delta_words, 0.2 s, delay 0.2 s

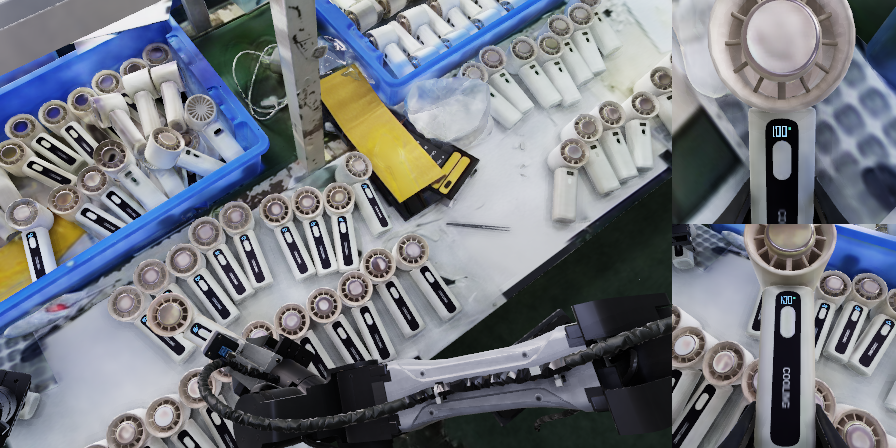R -133 638 45, -68 63 38, 48 -1 88, 39. L -535 740 -17, -47 88 7, 17 1 99, 39. Camera 761, -1 93 36, 100 1 0

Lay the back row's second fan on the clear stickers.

R right 0 tipaway 0 close 15 L left 2 up 1 away 1 tipleft 1 close 15
